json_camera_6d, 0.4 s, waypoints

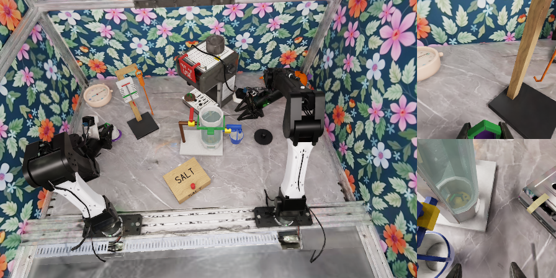R 126 -104 952, -75 43 51, -13 -84 52, 39. L -411 -49 942, 21 -71 67, 98 15 -15, 24. Camera 875, -1 -53 -85
{"right": {"position": [0.126, -0.104, 0.952], "rotation": [-0.650, -0.324, -0.688, -0.128, -0.845, 0.519], "gripper": 0.039}, "left": {"position": [-0.411, -0.049, 0.942], "rotation": [-0.007, -0.687, -0.727, 0.978, 0.146, -0.147], "gripper": 0.024}}

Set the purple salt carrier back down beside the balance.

{"right": {"position": [0.127, -0.103, 0.951], "rotation": [-0.649, -0.323, -0.689, -0.130, -0.845, 0.518], "gripper": 0.040}, "left": {"position": [-0.408, -0.049, 0.961], "rotation": [0.067, -0.629, -0.774, 0.859, 0.432, -0.276], "gripper": 0.010}}
